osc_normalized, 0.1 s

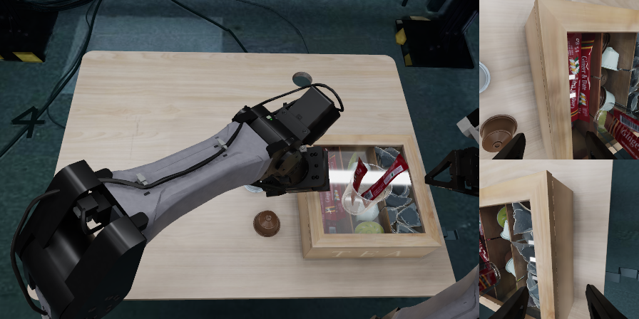R 285 -396 113, 22 41 -88, -3 -90 -43, 60. L 283 -141 110, 12 -42 -90, -7 -91 41, 61. Camera 2 1 727, 47 -4 -88, -2 -100 3

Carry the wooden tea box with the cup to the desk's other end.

[-0.007, -0.013, 0.013, 0.000, -0.009, 0.002, -0.37, -0.007, 0.013, 0.025, -0.001, -0.010, -0.002, -0.36]
